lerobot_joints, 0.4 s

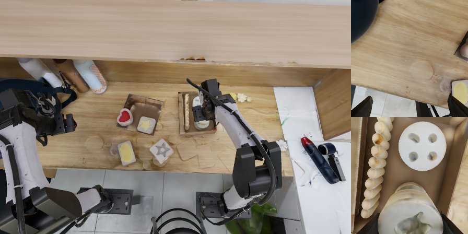R joints 13 102 73 -45 0 0, 376 -155 91, 29 7 -96, 24 -97 0, 68. L joints 34 80 76 -69 6 17, 254 396 199, 31 8 -95, 28 -96 1, 91. Camera 20 -33 852, 41 1 -91, 3 -100 1
{"right_j1.pos": 13.2, "right_j2.pos": 101.6, "right_j3.pos": 73.1, "right_j4.pos": -44.9, "right_j5.pos": 0.4, "right_j6.pos": -0.5, "right_grip.pos": 75, "left_j1.pos": 34.2, "left_j2.pos": 80.0, "left_j3.pos": 76.0, "left_j4.pos": -68.8, "left_j5.pos": 6.3, "left_j6.pos": 17.3, "left_grip.pos": 99}

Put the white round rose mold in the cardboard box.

{"right_j1.pos": 13.2, "right_j2.pos": 103.3, "right_j3.pos": 67.9, "right_j4.pos": -39.2, "right_j5.pos": 0.3, "right_j6.pos": -0.5, "right_grip.pos": 61, "left_j1.pos": 12.8, "left_j2.pos": 67.4, "left_j3.pos": 54.6, "left_j4.pos": -60.0, "left_j5.pos": -1.3, "left_j6.pos": -6.2, "left_grip.pos": 100}
